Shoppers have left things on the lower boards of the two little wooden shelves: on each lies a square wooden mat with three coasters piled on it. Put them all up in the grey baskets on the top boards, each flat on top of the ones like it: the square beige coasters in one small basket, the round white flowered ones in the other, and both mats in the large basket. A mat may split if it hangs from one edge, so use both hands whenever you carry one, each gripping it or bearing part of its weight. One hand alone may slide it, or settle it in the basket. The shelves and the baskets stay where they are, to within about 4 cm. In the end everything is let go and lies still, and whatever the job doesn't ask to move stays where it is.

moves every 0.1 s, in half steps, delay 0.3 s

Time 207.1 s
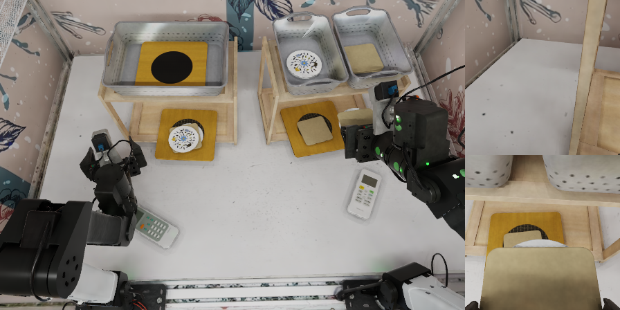C564 R566645339488562577599499516080 L421675346465521591594505535093

R486552505504510502500
R483554508506512503500
R476572506504510502500
R484558503503510503500
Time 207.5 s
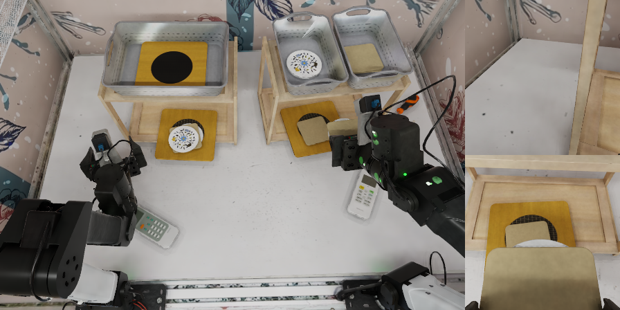C564 R562655339490563577599499514080 L421675346465521591594505535093

R488552516506510503500
R490548531510510505500
R487558536508508503500
R489562545506506503500
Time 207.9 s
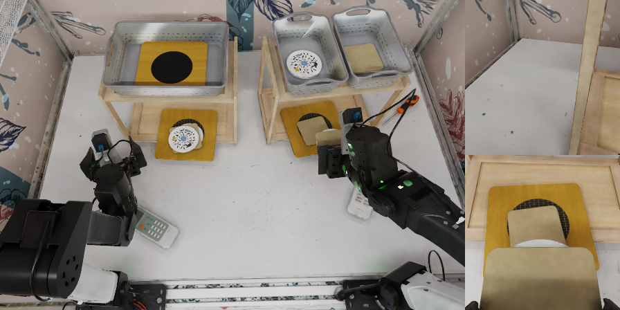C564 R558666339492565575599499512080 L421675346465521591594505535093

R491548556508504503500
R496522547510504505500
R496512549511502506500
R493502552512500505500
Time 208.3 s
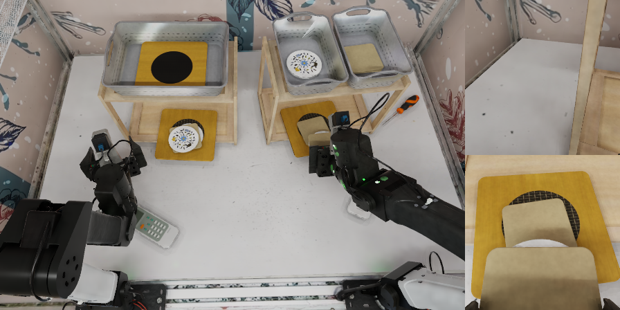C564 R556678344494566575600498509080 L421675346465521591594505535093

R490506555510498505500
R489500550510498505500
R489492545510496505500
R490488539510496505500
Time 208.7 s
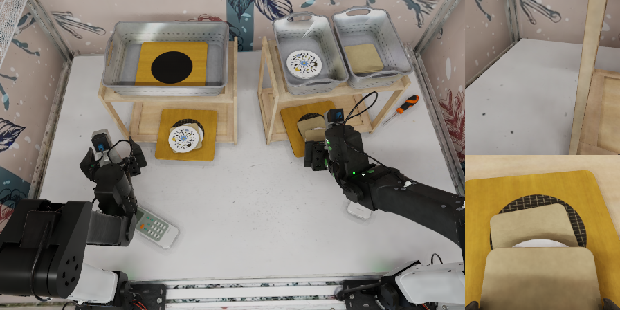C564 R556684351496566575600498507080 L421675346465521591594505535093

R491490532508496503500
R493492525506496503500
R492496518504496502500
R495500515
